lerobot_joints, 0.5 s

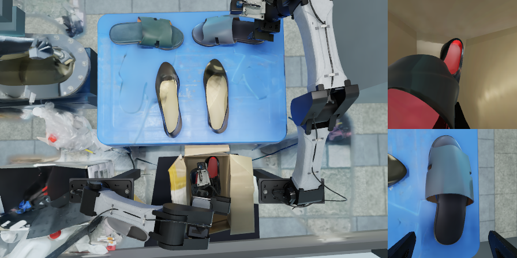R joints 9 145 146 -78 -21 -79, 516 -165 112, 15 39 -91, 99 -2 16, 91. L joints -99 155 67 5 -15 -108, -9 -49 -247, 25 -15 -96, 14 -97 19, 9. Camera 157 -5 858, 5 1 -100, 0 -100 -1
{"right_j1.pos": 9.1, "right_j2.pos": 144.9, "right_j3.pos": 145.8, "right_j4.pos": -77.9, "right_j5.pos": -21.0, "right_j6.pos": -79.1, "right_grip.pos": 99, "left_j1.pos": -98.9, "left_j2.pos": 155.3, "left_j3.pos": 67.4, "left_j4.pos": 4.5, "left_j5.pos": -15.4, "left_j6.pos": -107.6, "left_grip.pos": 10}

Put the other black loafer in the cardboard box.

{"right_j1.pos": 9.0, "right_j2.pos": 145.4, "right_j3.pos": 146.1, "right_j4.pos": -78.4, "right_j5.pos": -21.1, "right_j6.pos": -79.4, "right_grip.pos": 100, "left_j1.pos": -99.0, "left_j2.pos": 174.6, "left_j3.pos": 79.0, "left_j4.pos": 13.9, "left_j5.pos": -16.7, "left_j6.pos": -105.6, "left_grip.pos": 0}
